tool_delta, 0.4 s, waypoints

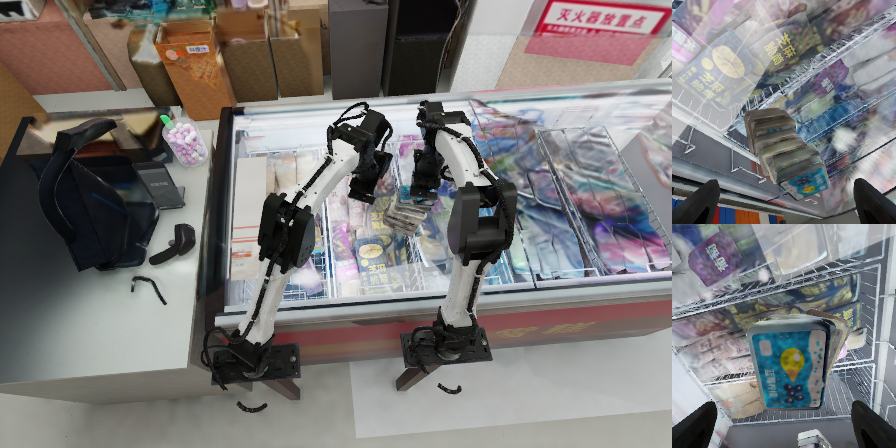R 208 825 575, -6 100 7, -17 6 -98, 93. L 94 823 575, 33 93 16, 40 -29 87, 93. Camera 956, -1 87 49, 100 2 0

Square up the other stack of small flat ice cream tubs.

R512500529501499499501 L500499502500500500501
